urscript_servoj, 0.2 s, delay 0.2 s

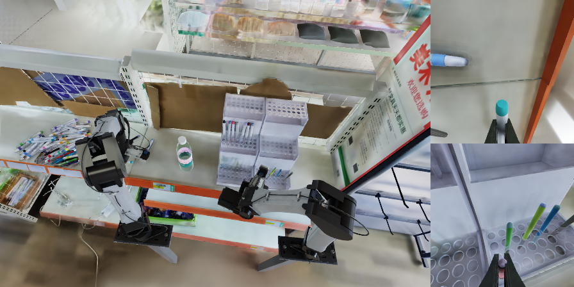R joints 71 98 50 -43 67 93, 232 -114 93, 87 -31 -38, -34 -94 -1, 7. L joints 23 105 72 -61 -9 116, 277 456 47, -12 11 -99, -99 4 12, 9. Camera -157 44 926, 54 3 -84, 9 -100 2
servoj([1.2396, 1.7184, 0.8647, -0.7485, 1.1776, 1.6182]) # right
rq_move(235) # right
servoj([0.4080, 1.8356, 1.2653, -1.0642, -0.1511, 2.0226]) # left
rq_move(230) # left

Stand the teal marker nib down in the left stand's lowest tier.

servoj([1.2570, 1.6793, 0.8513, -0.7318, 1.1264, 1.5971]) # right
rq_move(175) # right
servoj([0.3324, 1.5543, 1.3889, -1.3676, 0.0947, 1.8137]) # left
rq_move(247) # left
